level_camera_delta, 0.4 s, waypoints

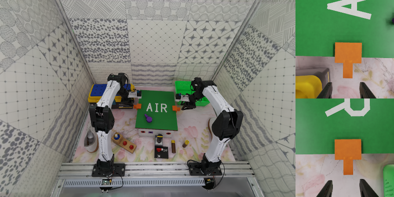R 269 703 504, -43 90 3, 6 -1 100, 41. L -101 702 532, 43 90 0, -5 3 -100, 40. Camera 886, 2 77 63, 100 -2 0

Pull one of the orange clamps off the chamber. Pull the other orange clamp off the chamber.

R500501499499500500499 L502503496497501500499
